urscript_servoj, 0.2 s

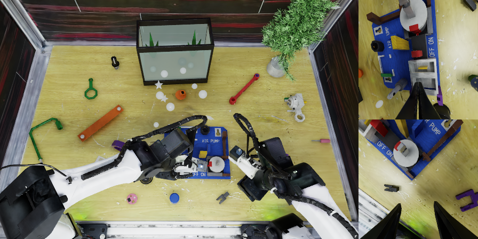R joints 19 55 34 -54 -7 -25, 160 -225 76, 19 19 -96, 70 -71 -1, 63. L joints -56 97 59 -28 1 45, 217 -8 61, 22 -33 -92, -95 13 -27, 0. Camera 4 -5 857, 42 -1 -91, 0 -100 1
servoj([0.3320, 0.9624, 0.5904, -0.9422, -0.1306, -0.4344]) # right
rq_move(76) # right
servoj([-0.9702, 1.6958, 1.0324, -0.4932, 0.0096, 0.7858]) # left
rq_move(255) # left

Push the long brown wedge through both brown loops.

servoj([-1.0097, 1.6910, 0.9774, -0.3492, -0.0098, 0.7917]) # left
